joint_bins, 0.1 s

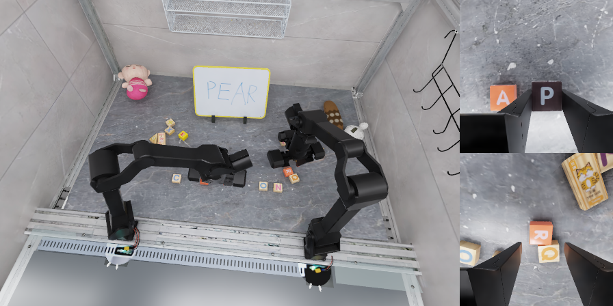R joints 15 96 65 -61 0 -3, 268 -232 56, -3 -1 -100, 32 -95 0, 44. L joints -63 103 66 -45 -19 -60, 204 26 37, 35 3 -94, -2 -100 -4, 26. Camera -184 -38 819, 53 3 -84, 9 -100 2

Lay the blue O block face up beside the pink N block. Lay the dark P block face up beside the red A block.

127 129 128 127 128 126 132 129 129 126 132 128 129 60
